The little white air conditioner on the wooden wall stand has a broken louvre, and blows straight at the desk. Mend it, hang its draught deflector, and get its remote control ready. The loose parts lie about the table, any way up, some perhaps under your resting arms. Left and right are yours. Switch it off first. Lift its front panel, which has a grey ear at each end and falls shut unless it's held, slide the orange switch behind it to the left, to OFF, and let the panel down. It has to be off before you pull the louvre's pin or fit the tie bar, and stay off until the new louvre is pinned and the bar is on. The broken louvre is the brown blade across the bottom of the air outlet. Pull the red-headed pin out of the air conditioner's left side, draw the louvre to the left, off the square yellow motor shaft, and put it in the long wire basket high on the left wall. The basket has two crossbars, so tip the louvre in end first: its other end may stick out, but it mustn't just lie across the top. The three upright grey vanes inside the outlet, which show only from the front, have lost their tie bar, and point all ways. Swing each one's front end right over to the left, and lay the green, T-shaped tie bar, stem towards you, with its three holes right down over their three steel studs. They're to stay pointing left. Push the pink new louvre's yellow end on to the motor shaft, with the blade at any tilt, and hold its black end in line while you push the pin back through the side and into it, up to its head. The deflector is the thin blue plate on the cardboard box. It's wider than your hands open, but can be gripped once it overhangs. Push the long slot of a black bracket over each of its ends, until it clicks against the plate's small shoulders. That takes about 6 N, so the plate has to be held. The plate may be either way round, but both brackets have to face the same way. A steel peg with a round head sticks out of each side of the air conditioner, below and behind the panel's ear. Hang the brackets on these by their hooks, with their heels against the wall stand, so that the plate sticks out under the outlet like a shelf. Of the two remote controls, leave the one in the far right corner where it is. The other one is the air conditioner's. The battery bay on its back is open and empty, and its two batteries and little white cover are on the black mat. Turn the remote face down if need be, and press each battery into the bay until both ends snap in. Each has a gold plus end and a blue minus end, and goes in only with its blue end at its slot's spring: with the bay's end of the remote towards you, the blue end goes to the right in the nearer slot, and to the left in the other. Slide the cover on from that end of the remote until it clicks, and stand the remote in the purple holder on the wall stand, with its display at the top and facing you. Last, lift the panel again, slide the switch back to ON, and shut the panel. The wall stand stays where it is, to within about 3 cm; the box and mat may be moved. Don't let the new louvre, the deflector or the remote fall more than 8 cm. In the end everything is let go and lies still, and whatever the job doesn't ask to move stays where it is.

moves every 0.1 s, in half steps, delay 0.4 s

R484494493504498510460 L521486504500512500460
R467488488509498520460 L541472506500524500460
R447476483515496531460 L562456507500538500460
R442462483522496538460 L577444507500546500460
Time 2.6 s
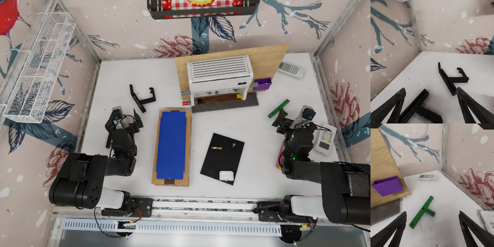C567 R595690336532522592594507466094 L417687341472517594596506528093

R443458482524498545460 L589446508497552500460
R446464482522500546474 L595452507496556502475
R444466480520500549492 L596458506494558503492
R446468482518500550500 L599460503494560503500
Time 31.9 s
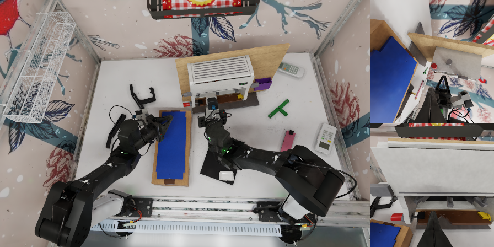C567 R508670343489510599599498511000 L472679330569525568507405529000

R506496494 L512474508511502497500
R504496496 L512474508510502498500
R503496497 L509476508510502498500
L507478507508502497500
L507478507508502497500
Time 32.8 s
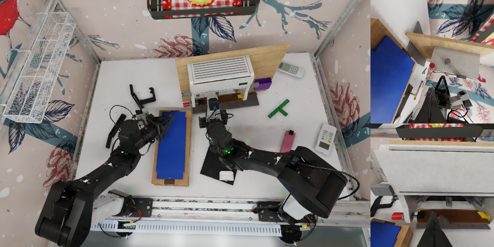C567 R509670342488510599599499512000 L472677330570524568506404527000

L507480507507502498500
L507480507507502498500
L506482506507502498500
L506486503
L504492501
L503496500
L503496500
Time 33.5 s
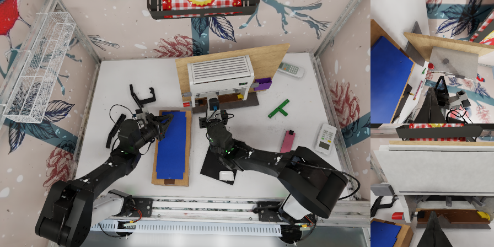C567 R509670342488510599599499512000 L473676331570522568505403526000

L503496500
L503496500
L503496500
L503496500
L501496501
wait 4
R530500503 L503508508493496493500
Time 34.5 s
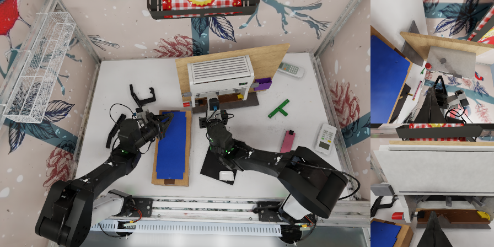C567 R509670342488510599599499512000 L473675331570521568505403524000

R560500504 L506514514484494485500
R575500508 L513518521481492482500
R570494511 L518514525485492483500
R536490523504494501500 L521504528493494487500
R514492535504492498500 L519500529496494490500
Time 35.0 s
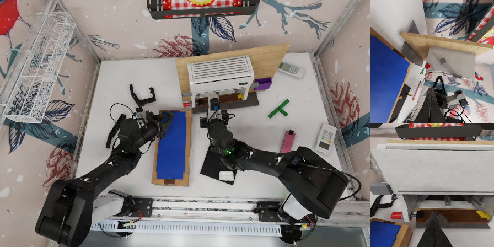C567 R514671343489511599599499511000 L474676332570521568503404527000

R494496541503492497500 L518496525498496493500
R483502544500494494500 L516498521500496494500
R471502542500494494500 L507500513
R470502535498494496500 L502502507
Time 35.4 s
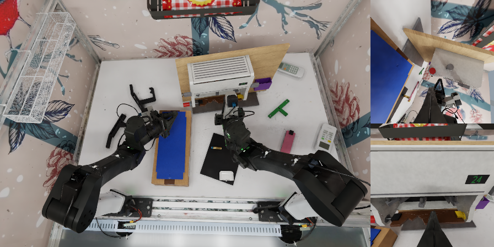C567 R525670346491509599600501509000 L478679336570522568497406533000

R462506522 L497500503
R454508514497498497500
R445512508
R441514504496500496500
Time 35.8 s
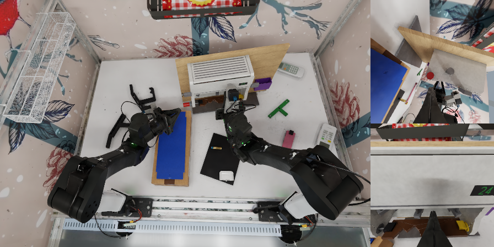C567 R524669351489509599599501511000 L479679338570521568496406533000

R451514503496502496500
R460514504496502496500
R469514504
R473514505
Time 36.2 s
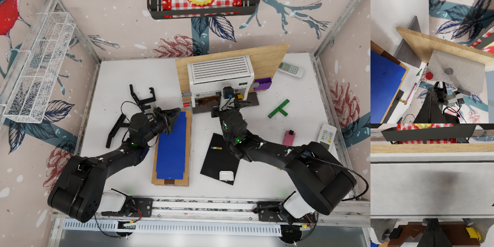C567 R518668352487508599599501512000 L479679338570520568496406532000

R477516498496500496500
R481520493494500494500
R488518483496500496500
R495516473
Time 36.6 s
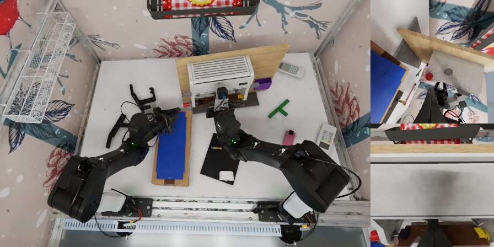C567 R516668352489508599599501511000 L479679338570520569495406533000

R498516476497500497500
R502508474
R507498479
R508496477
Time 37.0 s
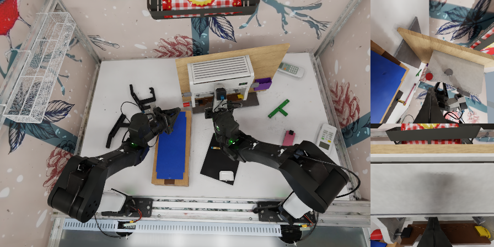C567 R515669350488509599599500512000 L479679338569520569495406533000

R502494483
R501494484
R502498483
R504500482
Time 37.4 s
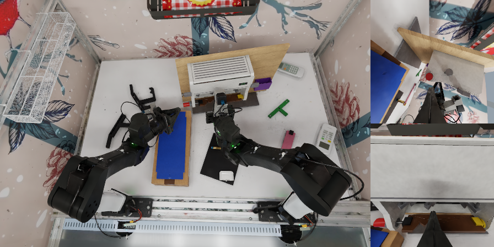C567 R516671346488510599599499512000 L479679338569520569495406533000

R501494490 L499504499
R499490499 L497506500499500501500
R496492502 L497506500
R496494502 L499504499
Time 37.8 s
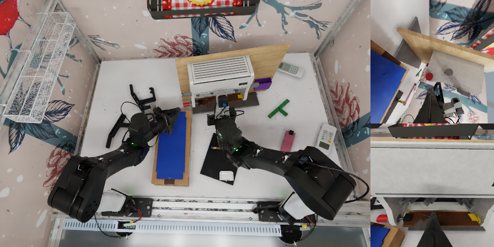C567 R517671344488510599599499512000 L479679338569520569495406533000

R496494502 L497504500
R496494502 L497504500
R496494502 L499504499
R496494502 L497504497
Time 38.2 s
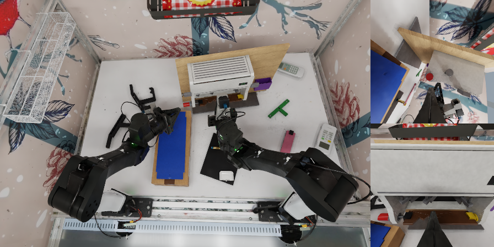C567 R517670344488510599599499512000 L479679338569520569495406533000

R496494502 L496504499
R496494502 L497504500
R496496502 L499504499
R496498502 L497504497
L497502500
L497504500
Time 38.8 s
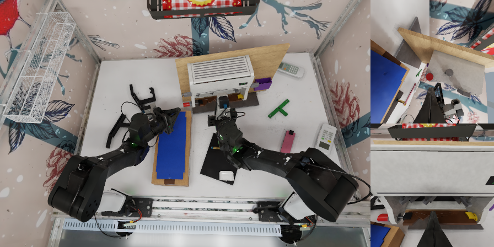C567 R517670344489509599599500511000 L479679338569520569495406533000

L499504499
L497504497
L497504500
R500504500 L497502500
R500504500 L499504499
R500504500 L497504497
L497504500
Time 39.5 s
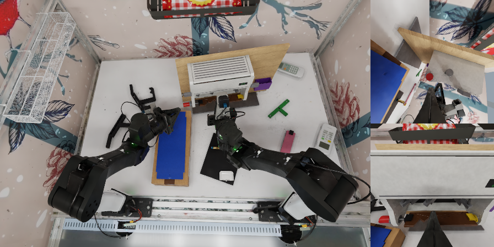C567 R517669344489509599599500511000 L479679338569520569495406533000

R527500495501506499526 L496504499
R554498490504512498526 L499504499
R579494484507518498518 L499504499
R591494479507522498500 L497504500
R573494487507518498500 L497504500
R563494491507516498500 L497504500
R558498494506514497500 L499504499
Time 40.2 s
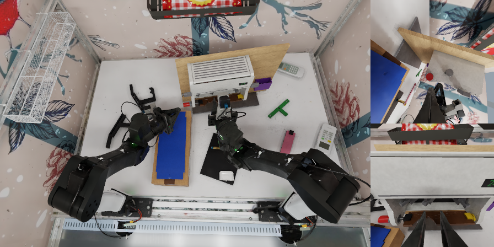C567 R520669343491508599600500509026 L479679338569520569495406533000

R552502494503512497500 L497504500
R538498506504508498500 L497504497
R526496513504504498500 L499504499
R519500518 L497504500
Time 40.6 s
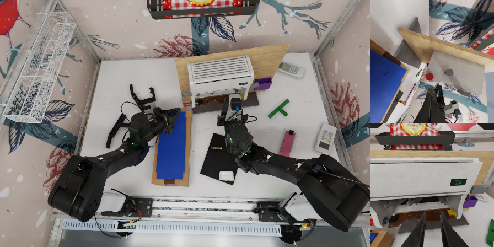C567 R529667342500505600600501500026 L479679338569520569495406533000

R510502518 L497504500
R505502521 L497504500
R501502523 L499504499
R501504523 L497504497
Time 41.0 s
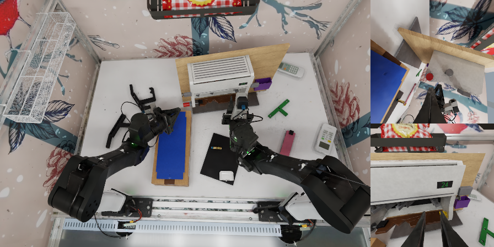C567 R534666343505504600600501495026 L479679338569520569495406533000

R500508511 L499502499
R502512504 L497502500
R500510503 L499502499
R501512501 L499504499
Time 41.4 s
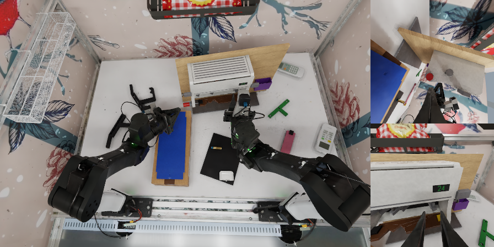C567 R535665345505504600600502495026 L479679338569520569495406533000

R501514501 L499504499
R501514501 L499502499
R501514501 L499502499
R501516501 L497502497
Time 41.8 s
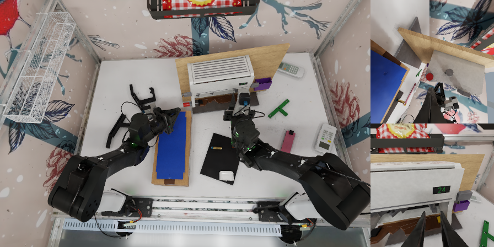C567 R535665346505503600600502495026 L479679338569520569495406533000

R501516501 L499502499
R501516501 L497502500
R501516501 L499504499
R501516501 L499504499
R503516503
R503512500 L499502499
R503510497 L499504499
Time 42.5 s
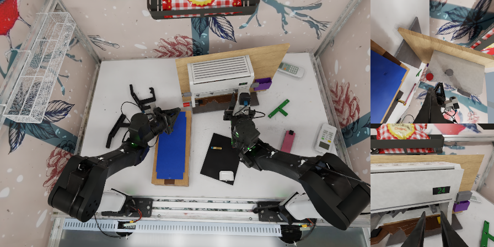C567 R535665346504503600600502495026 L479679338569520569495406533000

R503508497 L499504499
R503508497 L499504499
R503508497 L499504499
R503508497 L499502499
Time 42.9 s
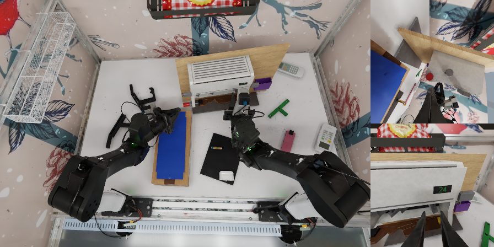C567 R535666346504503600600501496026 L479679338569520569495406533000

R503508497 L499502499
R503508497 L499504499
R501504499 L499502499
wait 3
R500502514499500499500 L499504499
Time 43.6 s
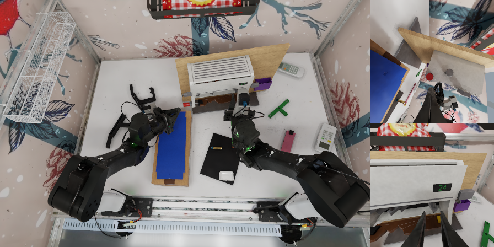C567 R535667346504503600600500496026 L479679338569520569495406533000

R499504527
R497504538
R493492543
R490480540
R491478533504498504500
R491486524
R489494517
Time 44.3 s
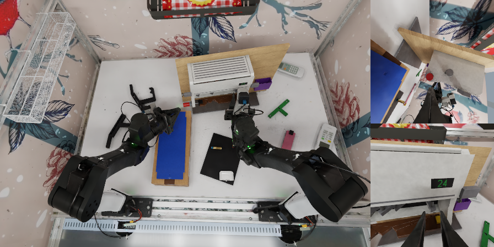C567 R536670350504506600600498496026 L479679338569520569495406533000

R489504509501496501500
R489506506501494501500
R479496502503488503500
R470490497504482501500
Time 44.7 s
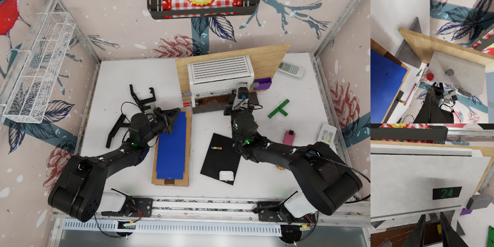C567 R536670353504505600600499496026 L479679338569521569495406533000

R456486494504478501500
R445484494506474503500
R445488497503478503500
R442492500501480501500
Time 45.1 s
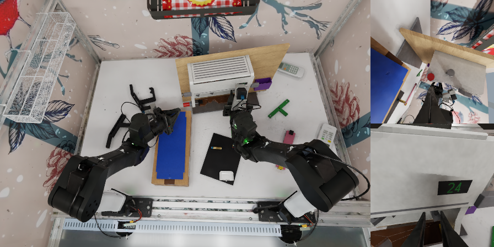C567 R534671353501506600600498499026 L479680338569521569495406534000

R445492503501486501500
R452488507501490501500
R459486508503494503500
R465484508
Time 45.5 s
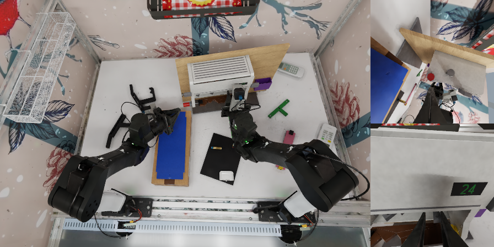C567 R530671353493506600600498507026 L479680338569521569495406534000

R468484505
R472484504
R475478501
R473472496
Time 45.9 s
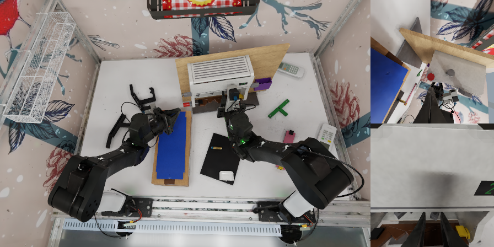C567 R526672353490506599599498510026 L479680338569521569495406534000

R476474488
R478476479500494503500
R481474468500494503500
R485474458502494504500
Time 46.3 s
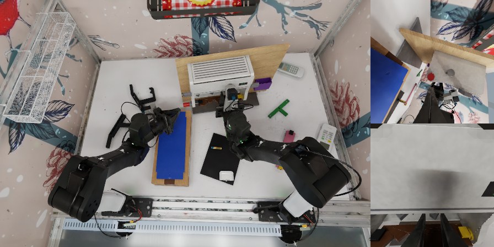C567 R525672354491506599600498509026 L479680338569521569495406534000

R488478464502494504500
R498482470
R502484474
R502484474503500506500
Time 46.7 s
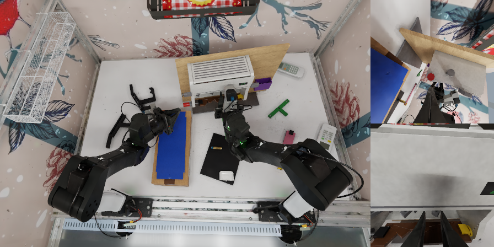C567 R524670350490506599599498510026 L479680338569521569495406534000

R501484479
R502486480
R505482480503502506500
R505478480504502507500
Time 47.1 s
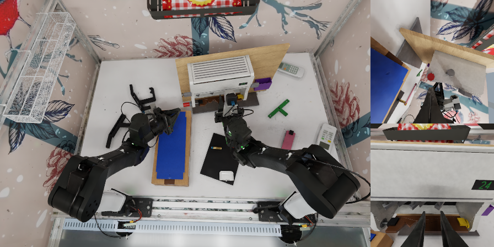C567 R523670346488506599599498512026 L479680338569521569495406534000

R504474487504502507500
R501474496506502506500
R500476497506502506500
R500476497506502506500
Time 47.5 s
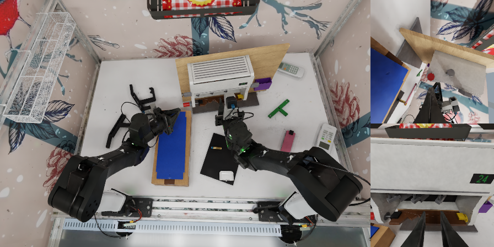C567 R524671344487507599599497513026 L479680338569521569495406534000

R500478497504502507500
R500478497504502507500
R500478497504502507500
R500478497504502504500
